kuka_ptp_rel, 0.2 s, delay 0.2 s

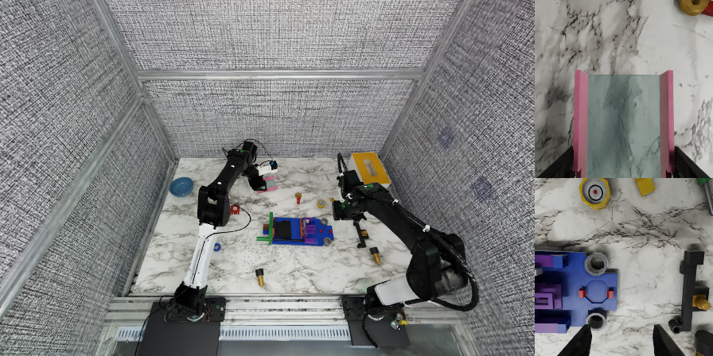R joints 16 85 65 -56 4 15, 302 -233 131, 26 0 -97, 0 -100 0, 48. L joints -17 152 144 -66 23 54, 521 79 61, 12 -45 -89, -96 -28 1, 70. Camera -138 52 897, 64 0 -77, 0 -100 -1

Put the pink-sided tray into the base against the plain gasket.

R: GRIP(48.1)
L: PTP_REL {A1 -5.41, A2 -10.18, A3 -13.18, A4 4.64, A5 -0.60, A6 -1.46}
L: GRIP(66.7)
